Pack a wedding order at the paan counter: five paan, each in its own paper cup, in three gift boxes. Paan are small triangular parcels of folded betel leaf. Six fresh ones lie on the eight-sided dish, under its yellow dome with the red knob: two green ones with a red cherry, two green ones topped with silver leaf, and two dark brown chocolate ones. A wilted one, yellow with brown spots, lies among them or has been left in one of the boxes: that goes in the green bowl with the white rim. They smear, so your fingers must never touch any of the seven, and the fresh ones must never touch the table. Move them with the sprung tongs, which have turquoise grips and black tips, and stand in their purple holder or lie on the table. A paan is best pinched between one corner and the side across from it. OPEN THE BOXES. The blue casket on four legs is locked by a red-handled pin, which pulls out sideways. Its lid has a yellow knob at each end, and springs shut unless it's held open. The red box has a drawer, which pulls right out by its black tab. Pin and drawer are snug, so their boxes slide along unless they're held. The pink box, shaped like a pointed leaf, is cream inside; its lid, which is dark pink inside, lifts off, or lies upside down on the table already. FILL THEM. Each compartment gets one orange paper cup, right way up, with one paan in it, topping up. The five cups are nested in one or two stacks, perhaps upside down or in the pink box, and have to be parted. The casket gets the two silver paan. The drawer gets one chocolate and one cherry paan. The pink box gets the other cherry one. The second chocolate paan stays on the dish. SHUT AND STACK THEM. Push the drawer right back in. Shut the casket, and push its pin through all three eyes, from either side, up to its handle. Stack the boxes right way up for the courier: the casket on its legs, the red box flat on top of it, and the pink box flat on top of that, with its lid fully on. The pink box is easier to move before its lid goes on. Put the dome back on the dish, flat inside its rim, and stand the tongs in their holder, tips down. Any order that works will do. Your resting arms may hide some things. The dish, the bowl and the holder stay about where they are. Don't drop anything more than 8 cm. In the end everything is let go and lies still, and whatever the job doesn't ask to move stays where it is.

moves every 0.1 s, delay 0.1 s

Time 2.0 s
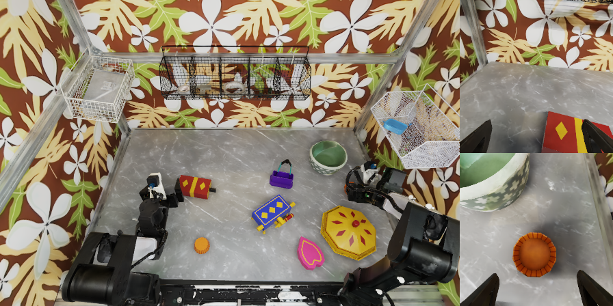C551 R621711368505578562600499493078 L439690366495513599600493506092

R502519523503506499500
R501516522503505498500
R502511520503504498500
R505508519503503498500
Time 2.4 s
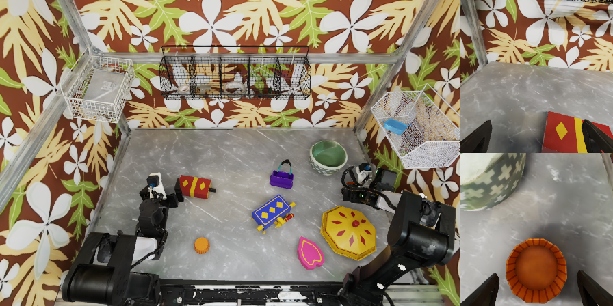C551 R621720372505580560600501490078 L439690366495513599600493506092

R505503515503503498500
R503499511503503498500
R502496507503502498500
R501496507503502498500
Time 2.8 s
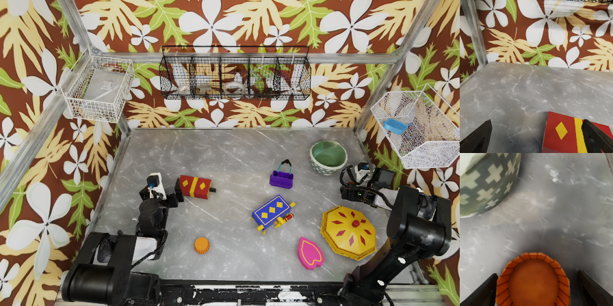C551 R622722375506580560599501489078 L439690366495513599600493506092

R501496506503502498500
R501496505503502498500
R501497504502502498495
R501499502501501499495
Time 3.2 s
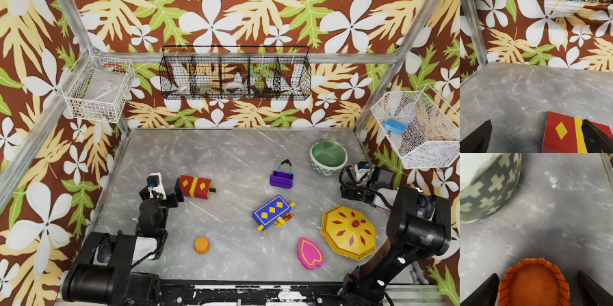C551 R622722376507579561599500489077 L439690366495513599600493506092

R500500500500501500492
R500501499500500500492
R499501498499500500492
R499501498499500500492
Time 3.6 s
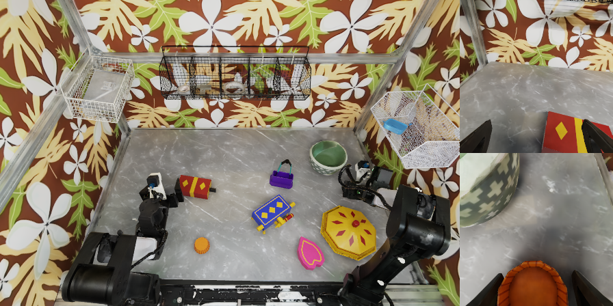C551 R622721377508578562599499488067 L439690366495513599600493506092

R499501498499500500492
R499501498499500500492
R499501498499500500492
R500501498499500500492
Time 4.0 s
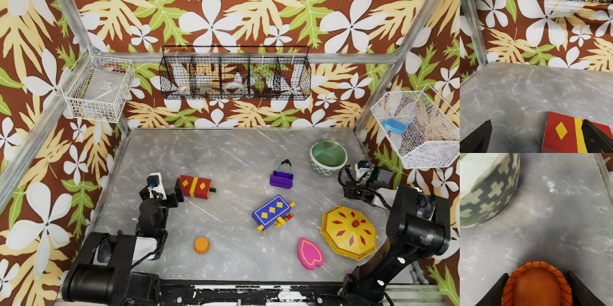C551 R622721377509578562599499488056 L439690366495513599600493506092

R499501498500500501492
R499501498500500501495
R499501498500500501495
R499501498500500500506
